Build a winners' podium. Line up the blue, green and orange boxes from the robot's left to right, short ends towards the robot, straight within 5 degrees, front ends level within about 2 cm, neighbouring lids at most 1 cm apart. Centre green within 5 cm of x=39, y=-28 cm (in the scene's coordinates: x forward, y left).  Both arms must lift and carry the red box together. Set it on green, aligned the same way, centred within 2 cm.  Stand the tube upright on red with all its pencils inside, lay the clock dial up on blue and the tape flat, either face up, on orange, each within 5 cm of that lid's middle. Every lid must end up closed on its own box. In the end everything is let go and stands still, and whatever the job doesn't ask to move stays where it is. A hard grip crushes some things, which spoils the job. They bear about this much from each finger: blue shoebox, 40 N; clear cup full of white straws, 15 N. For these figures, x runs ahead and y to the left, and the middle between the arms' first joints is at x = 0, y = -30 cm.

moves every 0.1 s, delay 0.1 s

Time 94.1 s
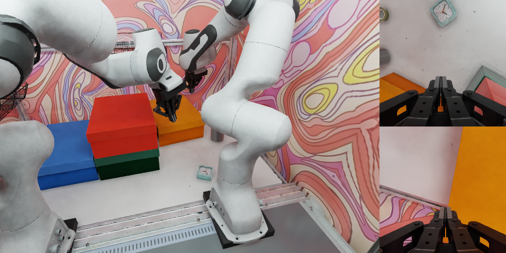C531 R501613535498596527414513450001e551504423 L484602434521597515429526434001e430504321

R451513522500499516499 L499522523497497499499
R451512521500499516499 L499522523498497499499
R449512522500499517499 L499522524498498499499
R445512523500500519499 L499525527498498499499
R452511520499500516499 L499522521
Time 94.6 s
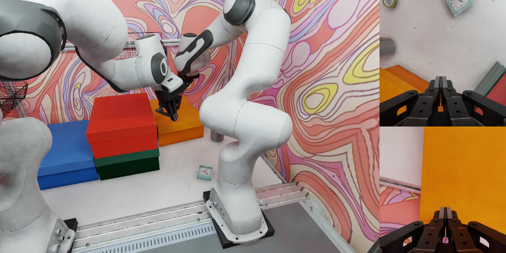C531 R486616541484595528414501449001e552512433 L485607445523596516433528431001e433503333

R451511520499500517499 L498522522498498499499
R449510522499500517499 L499523523499497499499
R445510524500500519499e496537532 L499526526499497499499
R452509521500500517499 L497524522
R453509521500499516499 L495526523499498501499
